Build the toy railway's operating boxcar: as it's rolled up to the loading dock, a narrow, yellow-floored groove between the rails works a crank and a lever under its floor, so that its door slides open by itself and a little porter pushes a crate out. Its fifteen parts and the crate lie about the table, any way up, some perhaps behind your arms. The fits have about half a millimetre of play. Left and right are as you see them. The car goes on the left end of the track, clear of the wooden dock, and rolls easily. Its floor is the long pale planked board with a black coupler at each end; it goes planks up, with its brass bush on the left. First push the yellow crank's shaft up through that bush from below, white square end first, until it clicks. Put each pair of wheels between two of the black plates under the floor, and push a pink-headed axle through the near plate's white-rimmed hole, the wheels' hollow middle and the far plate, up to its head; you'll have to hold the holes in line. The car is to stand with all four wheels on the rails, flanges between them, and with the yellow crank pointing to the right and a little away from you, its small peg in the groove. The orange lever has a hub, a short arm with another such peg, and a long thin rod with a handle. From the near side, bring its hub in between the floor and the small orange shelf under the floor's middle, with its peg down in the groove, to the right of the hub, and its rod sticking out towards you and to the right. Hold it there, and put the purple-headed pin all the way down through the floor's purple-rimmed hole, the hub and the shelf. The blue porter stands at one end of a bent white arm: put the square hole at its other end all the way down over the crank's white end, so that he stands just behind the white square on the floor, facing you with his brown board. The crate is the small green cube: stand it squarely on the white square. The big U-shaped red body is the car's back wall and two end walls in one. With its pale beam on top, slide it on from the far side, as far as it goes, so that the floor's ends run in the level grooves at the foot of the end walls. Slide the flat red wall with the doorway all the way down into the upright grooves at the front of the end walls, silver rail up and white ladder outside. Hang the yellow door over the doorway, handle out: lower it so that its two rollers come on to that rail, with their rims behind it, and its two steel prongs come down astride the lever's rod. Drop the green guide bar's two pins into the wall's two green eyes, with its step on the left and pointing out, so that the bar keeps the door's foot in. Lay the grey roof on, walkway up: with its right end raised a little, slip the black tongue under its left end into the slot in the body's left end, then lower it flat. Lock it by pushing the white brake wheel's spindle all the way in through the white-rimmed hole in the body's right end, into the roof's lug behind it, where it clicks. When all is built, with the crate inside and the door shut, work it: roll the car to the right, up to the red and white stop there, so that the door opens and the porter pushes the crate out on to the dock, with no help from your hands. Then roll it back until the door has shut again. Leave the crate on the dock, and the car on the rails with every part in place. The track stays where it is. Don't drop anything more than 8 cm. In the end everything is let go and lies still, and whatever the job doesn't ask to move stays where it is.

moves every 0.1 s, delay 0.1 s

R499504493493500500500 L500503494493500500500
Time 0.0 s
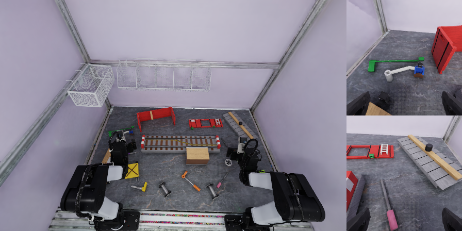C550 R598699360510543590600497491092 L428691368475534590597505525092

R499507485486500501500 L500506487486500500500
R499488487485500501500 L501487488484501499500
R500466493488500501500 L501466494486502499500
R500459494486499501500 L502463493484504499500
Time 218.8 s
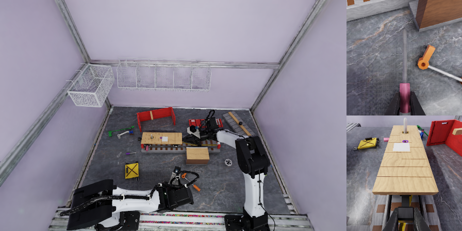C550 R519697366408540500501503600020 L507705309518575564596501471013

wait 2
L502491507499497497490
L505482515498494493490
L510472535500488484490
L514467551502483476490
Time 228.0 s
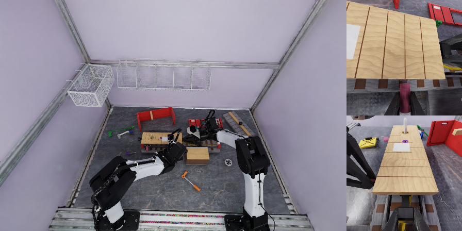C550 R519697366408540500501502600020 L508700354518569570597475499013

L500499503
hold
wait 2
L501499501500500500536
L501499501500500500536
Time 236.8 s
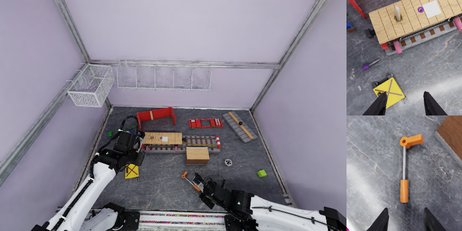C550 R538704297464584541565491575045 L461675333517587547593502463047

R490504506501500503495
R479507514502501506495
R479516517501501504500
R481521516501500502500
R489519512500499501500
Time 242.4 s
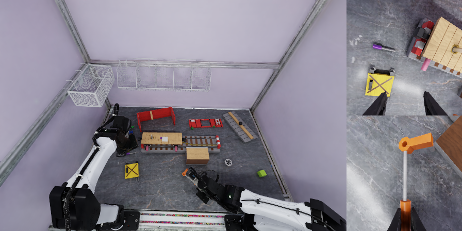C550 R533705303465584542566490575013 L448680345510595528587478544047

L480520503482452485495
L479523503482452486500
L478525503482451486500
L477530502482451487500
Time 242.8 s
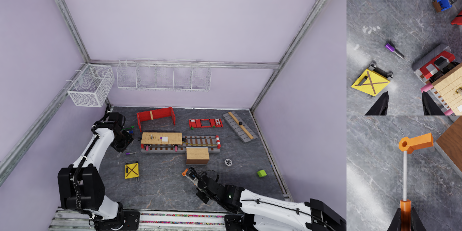C550 R533705303465584542566490575013 L439686350510598518553479582043

L477533501482452487500
L481533498483457489500
L484532496485461491500
L491525493488471493500
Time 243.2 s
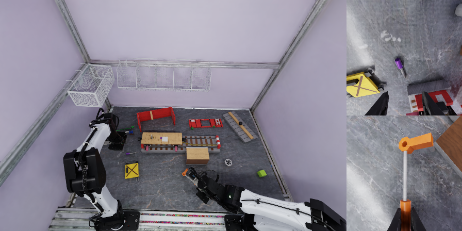C550 R533705303465584542566490575013 L430696353513599509509490599043

L496520491490478494500
L501512491492487496500
L504508490493492496500
L505506489494496497500
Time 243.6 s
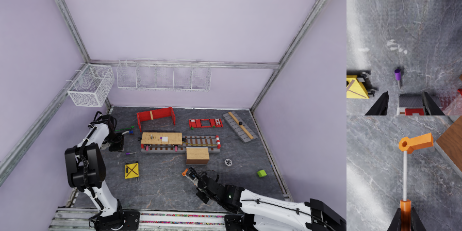C550 R533705303465584542566490575013 L427701354515599507488495599043

L505506489494497497500
L504506489494498497500
L505506489494499497500
L504505489494499498500
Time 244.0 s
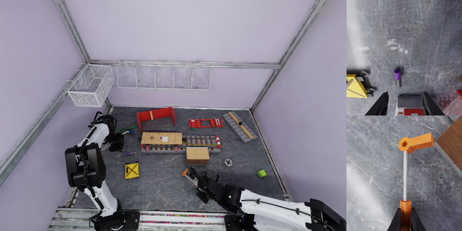C550 R533705303465584542566490575013 L428701354515599506486496599043

L503504491495499498500
L503502493497500499500
L502501495
L501501497
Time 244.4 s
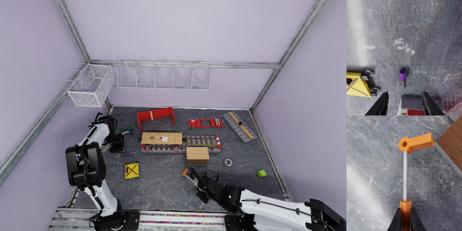C550 R533705303465584542566490575013 L428702352517599502485500599043

L501501498
L501501498
hold
hold
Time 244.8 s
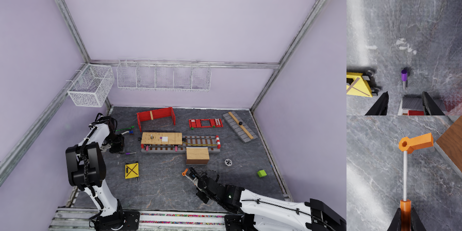C550 R533705303465584542566490575013 L428702351517599502485501599043

hold
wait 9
L502509506503501500504
L504519511505501500500
L505527509504501500500
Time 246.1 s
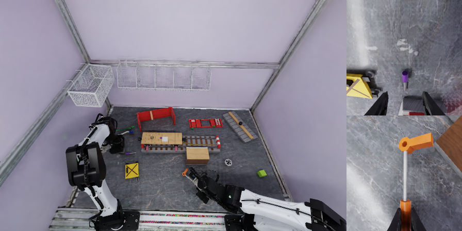C550 R533705303465584542566490575013 L428704351517599502485501599045

L506529508502501499500
L506528504499500499500
L506525500497500498500
L505517499
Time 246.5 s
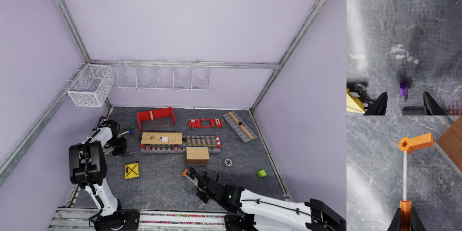C550 R533705303465584542566490575013 L430711352517598503487499599046

L504511500
L503508501
L503508500
L503508499
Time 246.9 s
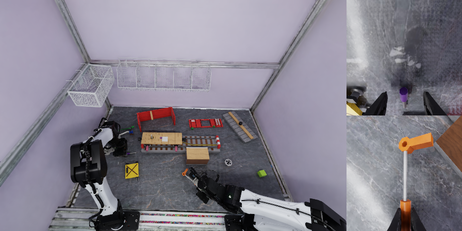C550 R533705303465584542566490575013 L430712352518598503487499599046

L503508499
L502506498
L501503499
hold
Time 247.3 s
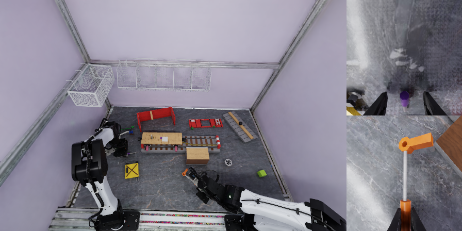C550 R533705303465584542566490575013 L431714351518598502486501599046

hold
hold
L500500500500500500460
L500500500500500500460
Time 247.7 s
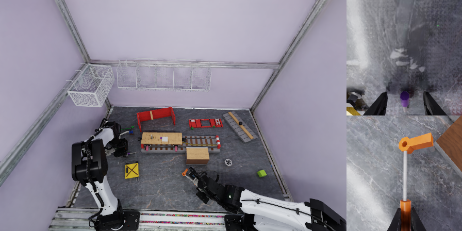C550 R533705302465584542566490575013 L431714351518598502486501599026

L500500500500500500474
L500500500500500500490
L500500500500500501491
L500500500500500501491
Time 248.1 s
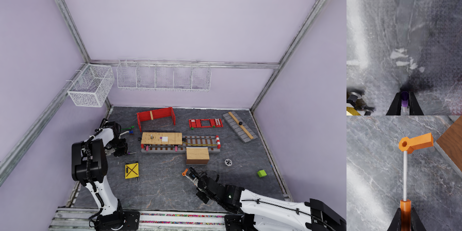C550 R533705302465584542566490575013 L431714351519598501486501599010

L500487497499500500491
L501474493497500499491
L500470497499500500491
L498467505503500501491
L497473506505500501491
L498479505504500501491
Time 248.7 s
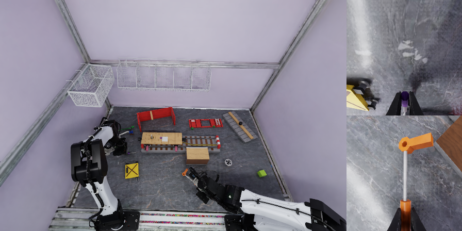C550 R533705302465584542566490575013 L431710350519598499486504599010

L498484503503500501491
L498485504503500501491
L498485505504500501491
L498485505504500501490
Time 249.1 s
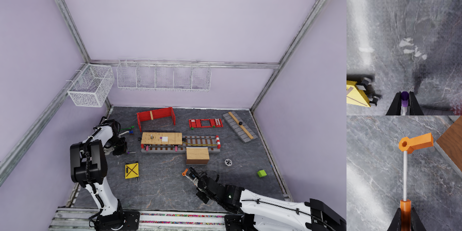C550 R533705302465584542566490575013 L431709350519598498486504599010

L498487505504500501490
L498491503
L499497501
hold
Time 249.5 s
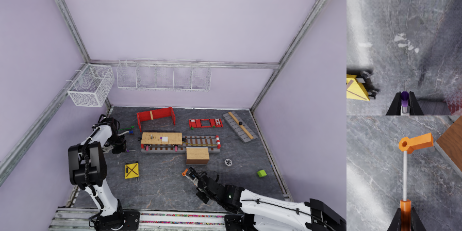C550 R533705302465584542566490575013 L431705352518598502486500599010

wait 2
R500490494496500501490 L503490499501506505490
R501480489493501501490 L507479499503511510490
R474464501487505511490 L521475496507523517490
R444450517483509522490 L533476494511532524490
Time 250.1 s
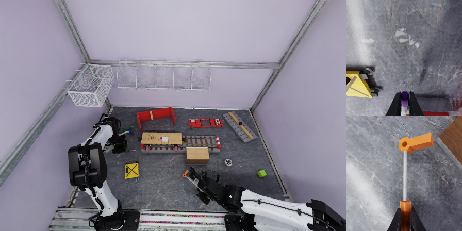C550 R533704301465586538566493575013 L433702351515599503492498600010

R427458532479511526490 L539487486512538528490
R427473539476512525490 L537497482512539530490
R432487541474510523490 L530501483514538531490
R434489542474509523490 L527499486517537531490
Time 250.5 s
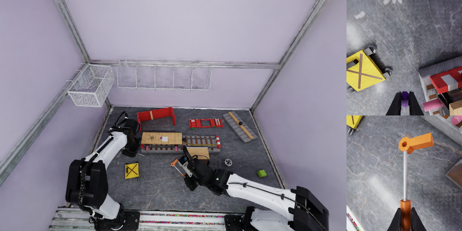C550 R513695311452583527573521566013 L450697344496599514534488593010

R443488540478508522490 L525496487521536530490
R451485538482507520490 L524493487524536529490
R467487530488505515490 L521490486527535528490
R477490527493503511490 L520487486529534527490
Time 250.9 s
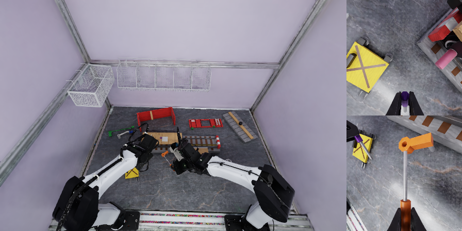C550 R498696324440579515573546551013 L461696334484592536573487567010

R488494521496502507490 L518485485531533526490
R492496518498501504490 L516483484532531525490
R494494514499501503490 L511484485530527521490
R494491511500501503490 L507485487528522518490
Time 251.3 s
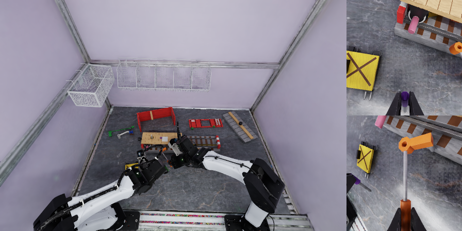C550 R495697330437577513572551547013 L470694322490573568597493522010

R495490508500500503490 L501487494522514513490
R496491507500500503490 L499490498517509510490
R497492507 L497492504512503506490
R497493508 L497495505508500504490
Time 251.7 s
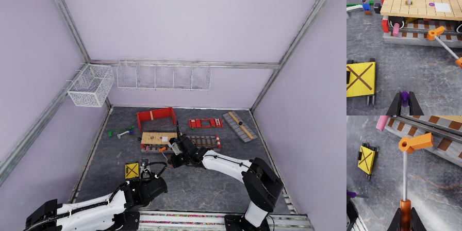C550 R494696330436576512571552547013 L471692319496562579600498506010

R498494507 L498496505506499503490
R498497503 L498497505505499503490
L498498505505499502490
L498498504505499502490
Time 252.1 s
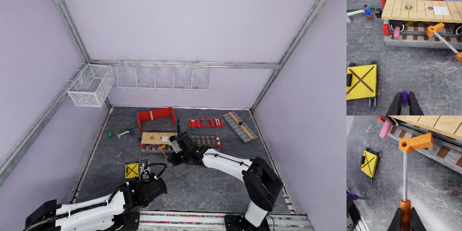C550 R494694332435574513570553547013 L471691319496559580600499506010

L498499503504499502490
L499500502503499502490
hold
hold
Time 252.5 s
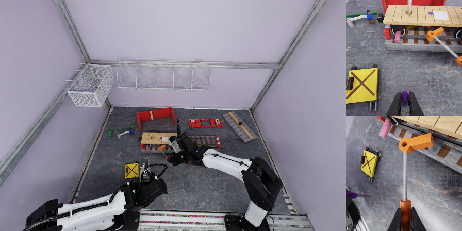C550 R494694332435575513570554547013 L471690320494556583600501507010

hold
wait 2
R502501502500499500490
R503502504500497499490
R503502504500497499490
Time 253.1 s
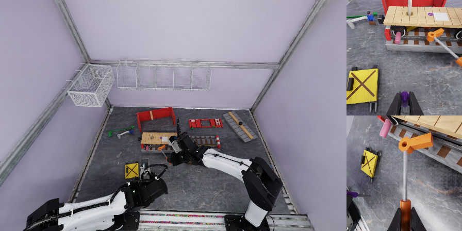C550 R494694332435575512570554547013 L471690320494555583600501507010

R503501503
R503501501
R502501500
R502500500
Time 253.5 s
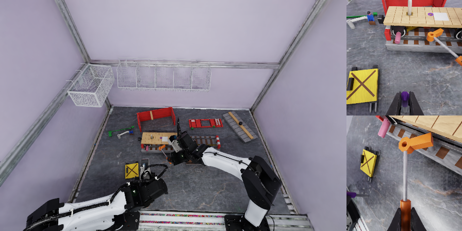C550 R494695333435575511570554548013 L471690320494555583600501507010

hold
R502500501
hold
hold
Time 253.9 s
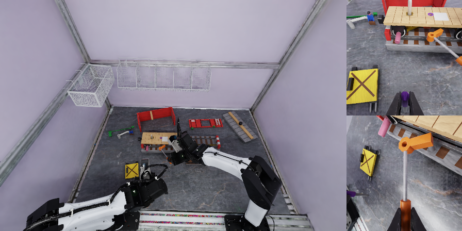C550 R495695333435575511569553549013 L471690320494555583600501507010

hold
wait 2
R500500503
R501501506
R500501509
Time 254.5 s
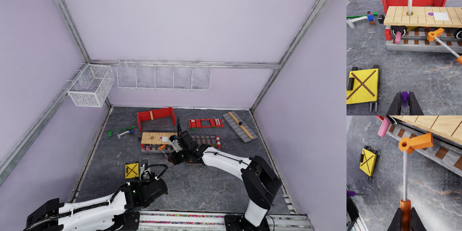C550 R495695333435575511569553549013 L471690320494555583600501507010

R499500511
R498500510
R498500509
R499500506
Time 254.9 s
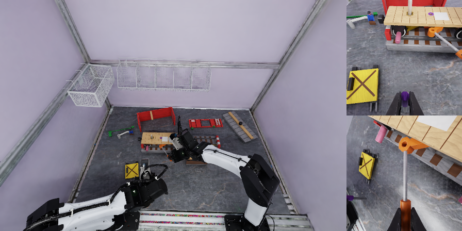C550 R495695336435575511569553549013 L470690320494556583600501507010

R499501504
hold
hold
hold
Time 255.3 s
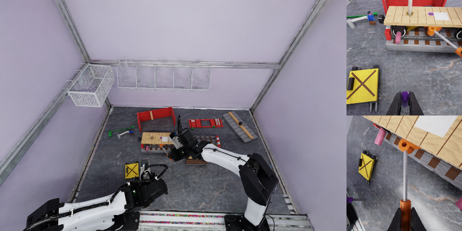C550 R495695337435575511569553549013 L470690320494556583600501507010

hold
hold
hold
hold
hold
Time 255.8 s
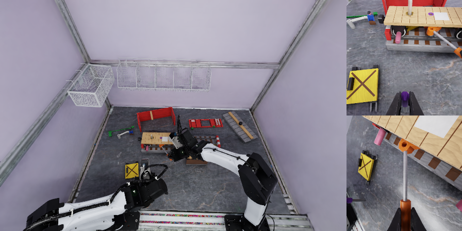C550 R495695338435575511569553549013 L470690320494556583600501507010

R501500503
R501500507
R501500511
R500501513
R500501512
R500501511
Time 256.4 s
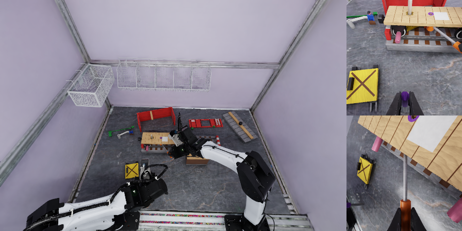C550 R495695342435575511569553548013 L471691320494556583600501507010

R500501510
R500501510
R500501508
R500501506
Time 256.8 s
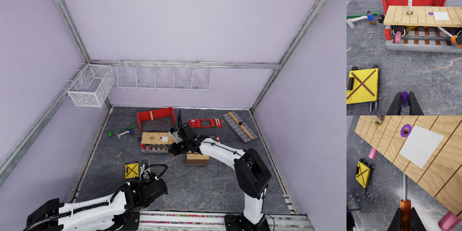C550 R495695346435575512569553548013 L471691320494556583600501507010

R500501505
R499500506
R499500504
hold
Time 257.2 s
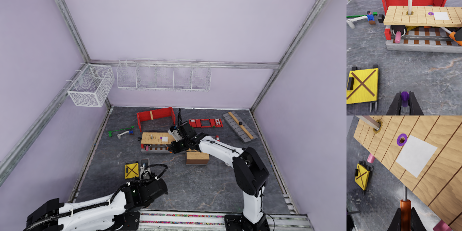C550 R495695349435575511569553549013 L471691320494556583600501507010

hold
hold
hold
hold
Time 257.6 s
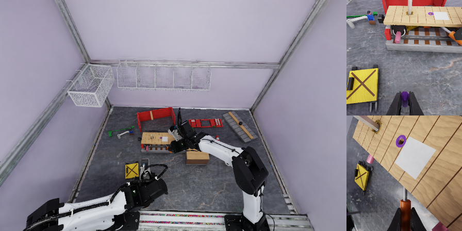C550 R495695349435575511569553549013 L471691320494556583600501507010

hold
R501502500500499500490
R501504501500498500490
R502506501
R502507502500497500490
R502505501
R501503501
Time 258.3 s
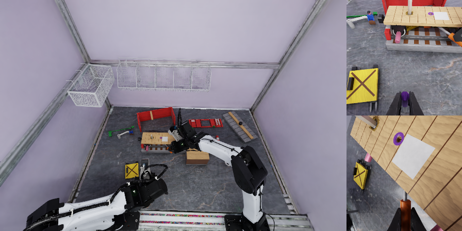C550 R495696349434575509568554550013 L471691320494556583600501507010

hold
hold
hold
L506494504497502498491
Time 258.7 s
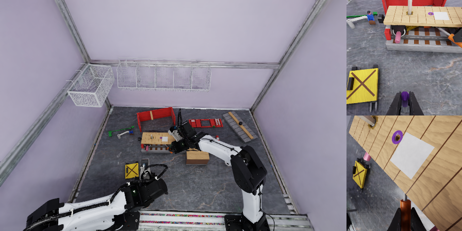C550 R495697349434575508567553551013 L471691320494556583600501507010

L513489508495504497491
L523477517493507493490
L532465525493509490490
L534458533496513488490
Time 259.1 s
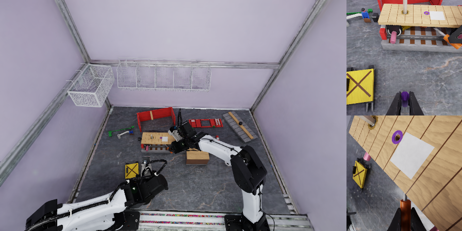C550 R495697349434575508567554551013 L475687324499561579600496504010

L535456536498518487490
L530456539503521487490
L528454541508523487490
L524453542514525489490
